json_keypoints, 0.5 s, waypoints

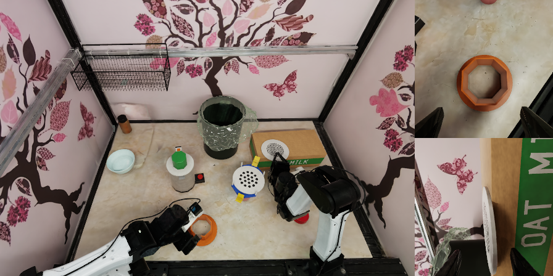R 413 -239 110, 99 -11 -9, -9 3 -100, 54. L 134 126 95, 38 -46 -80, -77 -64 0, 91. Camera -132 62 905, 65 0 -76, -2 -100 -1
{"right": {"points": [294.3, -225.6, 120.5, 416.2, -240.1, 146.9, 409.8, -238.1, 72.9]}, "left": {"points": [88.0, 181.3, 191.1, 91.2, 90.2, 95.2, 177.0, 161.1, 95.4]}}

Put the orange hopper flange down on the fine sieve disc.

{"right": {"points": [298.3, -227.6, 117.5, 420.8, -240.0, 141.7, 413.4, -238.4, 68.6]}, "left": {"points": [87.5, 181.3, 190.8, 91.0, 90.6, 94.6, 177.0, 161.4, 95.4]}}
